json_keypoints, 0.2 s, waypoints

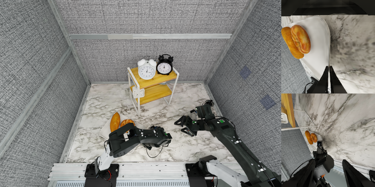R 203 -165 175, 28 58 -76, -35 -68 -65, 66. L 174 74 25, 33 51 -79, -40 -69 -61, 5. Camera -120 72 880, 64 0 -77, -1 -100 0
{"right": {"points": [169.1, -234.5, 266.4, 217.9, -135.5, 202.6, 188.0, -194.0, 147.1]}, "left": {"points": [135.0, 12.2, 119.8, 169.3, 65.0, 16.9, 179.5, 82.3, 32.3]}}

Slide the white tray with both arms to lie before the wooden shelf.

{"right": {"points": [169.0, -234.4, 266.3, 217.9, -135.4, 202.5, 187.8, -194.2, 146.8]}, "left": {"points": [128.6, 1.3, 114.8, 159.6, 63.7, 16.6, 166.7, 77.3, 29.5]}}
